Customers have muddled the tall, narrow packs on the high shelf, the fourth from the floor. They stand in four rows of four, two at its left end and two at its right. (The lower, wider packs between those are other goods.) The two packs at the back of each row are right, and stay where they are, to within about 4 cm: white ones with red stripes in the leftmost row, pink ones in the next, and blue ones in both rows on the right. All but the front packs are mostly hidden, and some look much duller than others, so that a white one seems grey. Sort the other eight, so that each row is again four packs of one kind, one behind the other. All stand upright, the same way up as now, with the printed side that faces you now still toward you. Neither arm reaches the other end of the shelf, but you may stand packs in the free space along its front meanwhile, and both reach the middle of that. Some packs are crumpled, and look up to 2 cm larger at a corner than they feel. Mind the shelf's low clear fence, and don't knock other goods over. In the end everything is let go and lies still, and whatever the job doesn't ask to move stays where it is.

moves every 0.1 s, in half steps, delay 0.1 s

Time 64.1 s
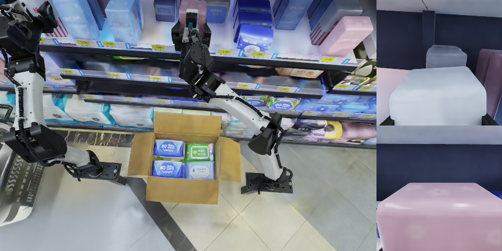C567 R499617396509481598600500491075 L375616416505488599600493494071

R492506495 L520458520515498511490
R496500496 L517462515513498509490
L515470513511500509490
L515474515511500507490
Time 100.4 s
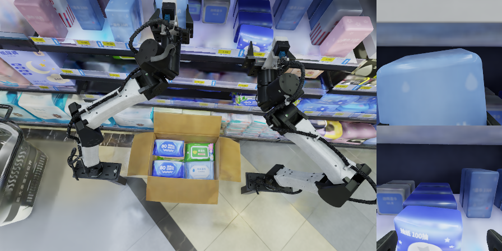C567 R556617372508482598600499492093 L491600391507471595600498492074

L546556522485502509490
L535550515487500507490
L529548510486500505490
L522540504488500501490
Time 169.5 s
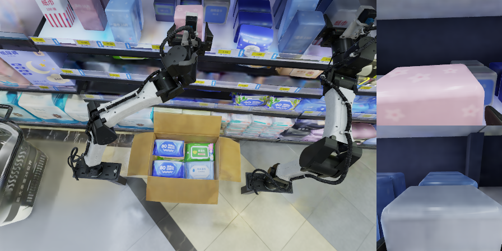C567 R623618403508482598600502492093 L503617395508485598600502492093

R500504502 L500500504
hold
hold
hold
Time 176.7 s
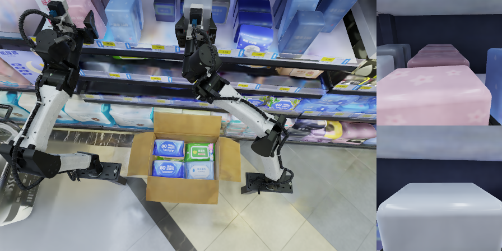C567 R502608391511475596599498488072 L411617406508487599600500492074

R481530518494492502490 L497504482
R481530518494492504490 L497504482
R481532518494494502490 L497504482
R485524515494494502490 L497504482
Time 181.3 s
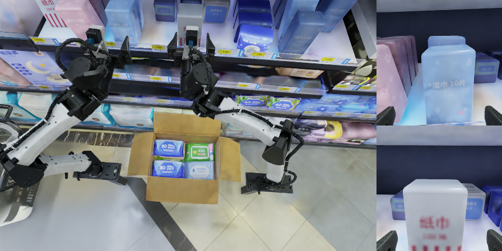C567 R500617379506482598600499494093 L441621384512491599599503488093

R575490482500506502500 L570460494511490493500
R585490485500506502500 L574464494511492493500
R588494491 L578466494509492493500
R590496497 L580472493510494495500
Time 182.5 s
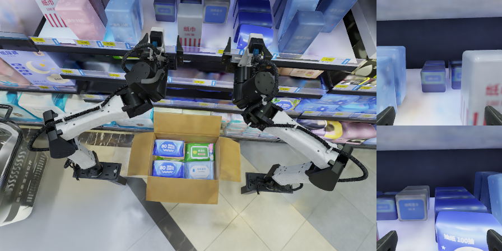C567 R539615372511480597599502489093 L480618380508486599600502492093

R537520505493494493500 L564492495
R525520506493494493500 L554494496
R515524509493494493500 L548496496
R515526511491496493500 L548496496
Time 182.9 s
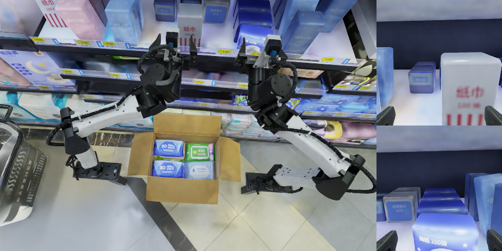C567 R550614371511479597599503490093 L491617379507485599600501493093

R513520509493496493500 L548500496
R511518507494496495500 L544504496
R511518507494496495500 L540504499
R509518507494498495500 L538504499
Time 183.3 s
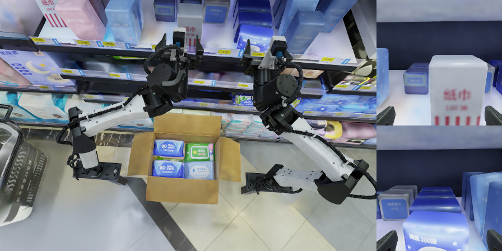C567 R554615371510479597600502491093 L495616379506485599600500494093

R509518509494498495500 L540504497
R507518507494498495500 L540506497
R505518510494498495500 L536508497
R499516508494498497500 L530508498500504506500
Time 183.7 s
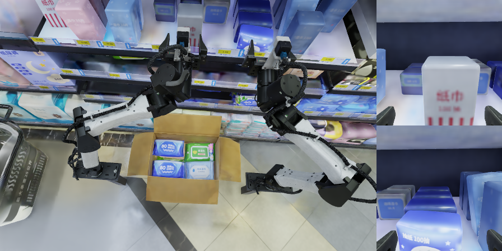C567 R556615371509480597600502491093 L498616379506485599600499494093

R495516508494498497500 L526506498
R493516511494498497500 L524506498
R495516508496500494500 L524508498
R495514508496500494500 L526510500500504506500
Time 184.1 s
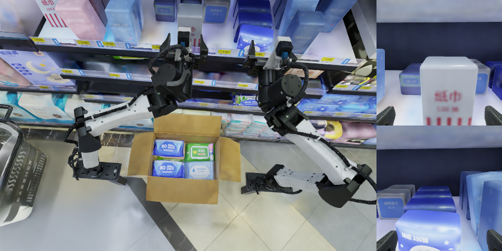C567 R557615371509480598600502492093 L498615379506484599600499494093

R497514508496500496500 L524510500500502506500
R497510508 L520510500500502506500
R497508506 L514508501
R496506504 L504502500
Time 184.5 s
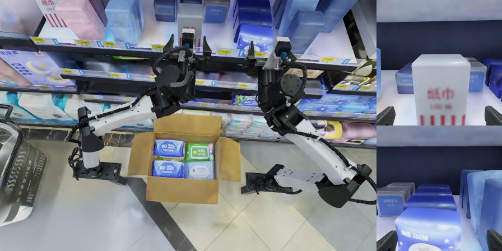C567 R557617371508481598600501492093 L501616379507485599600500493093

R496504504
R496504504 L500496500
R496504504 L500496500
R498502504 L500496500
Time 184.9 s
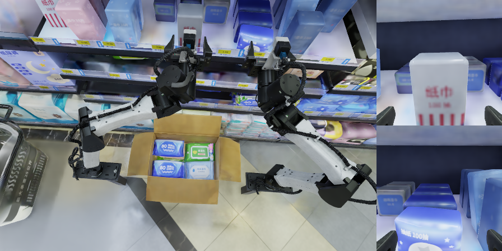C567 R556617371508482598600500492093 L501617379507485599600502493093

L500496500
hold
hold
hold
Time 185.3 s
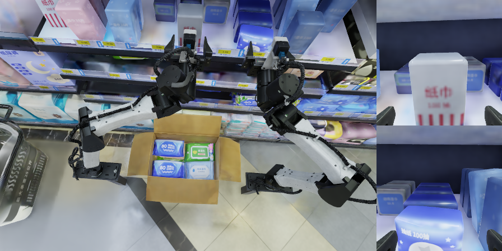C567 R556618372508482598600500492093 L501617379507485599600502493093

hold
L499500508
L497504518
L499504534
L502504548
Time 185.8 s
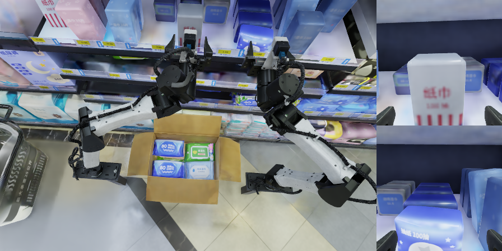C567 R556618372508482598600500492093 L502617379508484598600502492093

L500506546
L503514534
L507518515
L509514507
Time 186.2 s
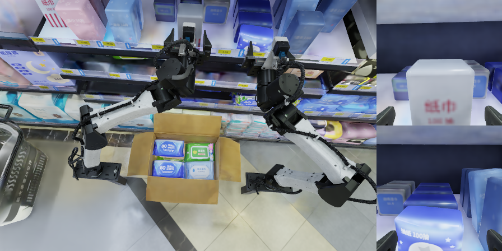C567 R556618372508482598600500492093 L501616384508483598600502492093

L505512508
L505512508
L503510508
L502508506
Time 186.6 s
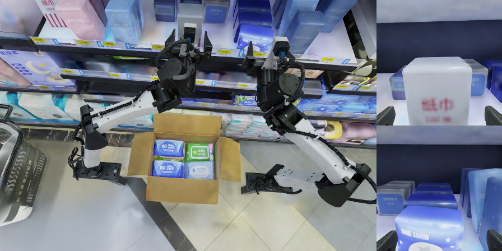C567 R556618372508482598600500492093 L502616384508484598600502492093

L499502516
L498498526
L497498536
L499500536
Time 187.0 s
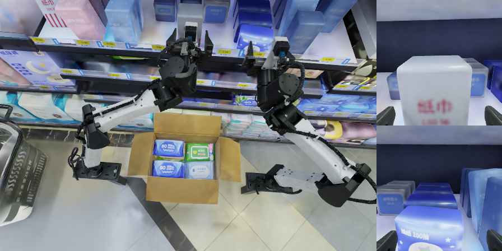C567 R556618372508482598600500492093 L503617386508484598600501492093

L503504532
L504504520
L503504516
L503502514
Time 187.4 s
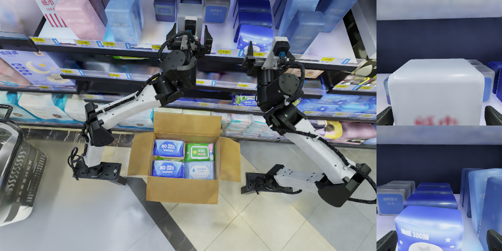C567 R556618372508482598600500492093 L502617391508484598600501492093

L501500518
L500500520
L500500520
L499500516
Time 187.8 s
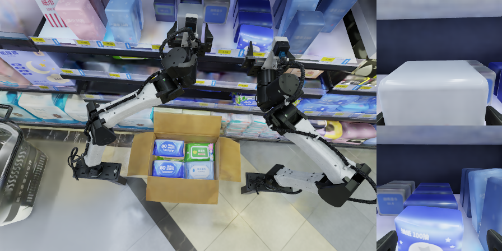C567 R556618372508482598600500492093 L503617394508484598600501492093

L501502510
L500502504
hold
hold
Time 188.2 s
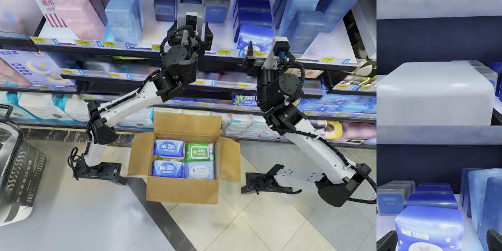C567 R556618372508482598600500492093 L503618395508485598600502492093

hold
L498498500500500500493
L498498500500500500493
L498496498500500500486
L498496498500500500486
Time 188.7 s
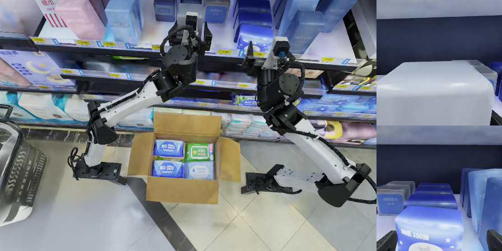C567 R556617372508482598600500492093 L503618395508485598600502492085

L490480499502500500486
L482464497506500500486
L469424492512500499486
L459386485520500496486
